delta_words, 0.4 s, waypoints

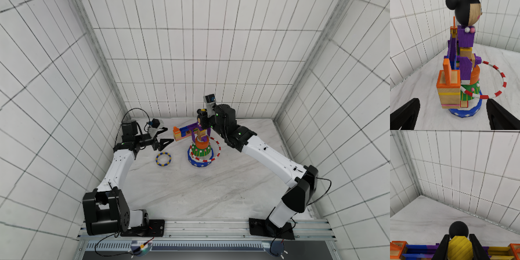R 38 509 545, -45 24 86, 89 2 46, 22. L -129 606 483, 85 25 47, 48 3 -88, 73. Camera 893, 0 76 65, 100 0 0

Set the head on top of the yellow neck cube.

R left 1 down 33 near 2 tipnear 1 tipright 1 close 22 L right 0 tipaway 0 open 1
